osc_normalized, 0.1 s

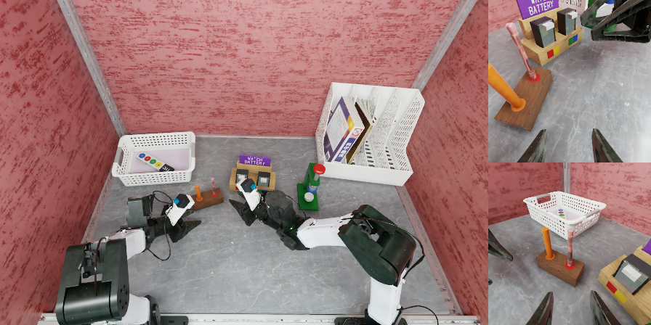R 358 78 119, 62 74 -28, 77 -64 2, 40. L 308 217 80, 51 -74 -45, -82 -57 0, 45. Camera -128 71 884, 64 -2 -77, 0 -100 2

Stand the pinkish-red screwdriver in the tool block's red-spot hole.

done
